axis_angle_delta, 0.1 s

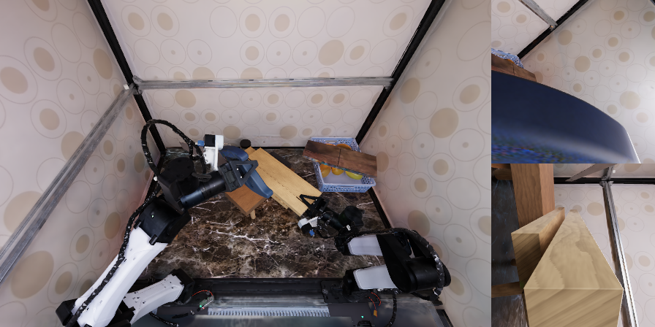R 298 -154 171, 65 76 2, -1 -2 100, 19. L 217 61 483, 52 -86 -1, -52 -33 79, 28. Camera -121 74 891, 65 0 -76, -1 -100 -1

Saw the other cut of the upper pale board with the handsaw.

right position: 0.3 -0.1 -1.3; rotation: -0.82 0.57 -0.02 1.9; gripper: 0.0
left rotation: -0.54 -0.84 0.00 0.2; gripper: 0.0
